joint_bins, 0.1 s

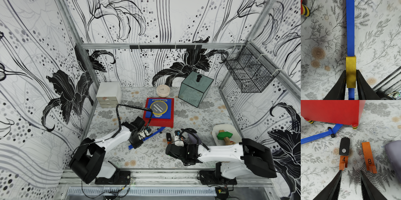R joints 73 82 37 -27 33 60, 170 -75 60, 61 9 -78, 13 -99 -2, 44. L joints -33 79 43 -48 5 21, 189 174 51, 7 -10 -99, -82 -58 0, 20. Camera -137 80 901, 63 1 -77, 0 -100 -1

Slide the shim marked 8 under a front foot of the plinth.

119 112 117 130 123 113 121 128 128 128 128 128 128 10
